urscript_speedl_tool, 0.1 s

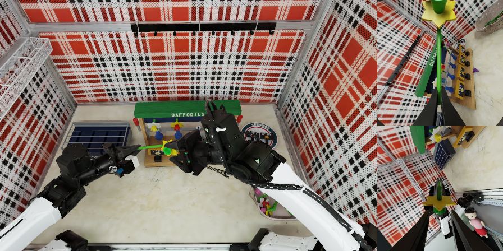R -52 510 329, -81 49 33, 27 80 -53, 40. L -171 588 394, 77 16 62, 25 81 -53, 7. Camera 877, -1 77 64, 100 1 0

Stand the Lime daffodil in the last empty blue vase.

speedl(in_tool([0.001, 0.001, 0.030, 0.00, 0.00, 0.00]), a=5) # right
rq_move(144) # right
speedl(in_tool([0.000, 0.000, 0.000, 0.00, 0.00, 0.00]), a=5) # left
rq_move(255) # left
